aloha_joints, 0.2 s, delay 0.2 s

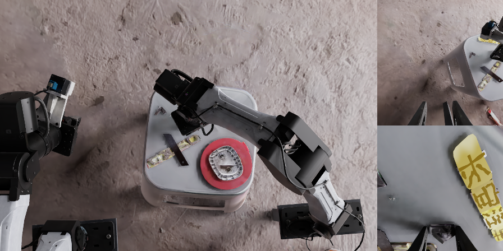R joints 47 125 90 -55 -1 23, 275 -11 13, -1 1 -100, 41 -91 -1, 37. L joints -5 61 64 -61 11 17, 258 256 232, 50 -23 -84, -42 -91 0, 34. Camera 60 21 1065, 19 -2 -98, -8 -100 0
[-0.089, 1.070, 1.124, -1.072, 0.188, 0.290, 0.36, 0.824, 2.179, 1.563, -0.957, -0.009, 0.399, 0.40]

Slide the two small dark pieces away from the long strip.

[-0.089, 1.070, 1.124, -1.072, 0.188, 0.290, 0.38, 0.823, 2.180, 1.564, -0.967, 0.003, 0.406, 0.26]
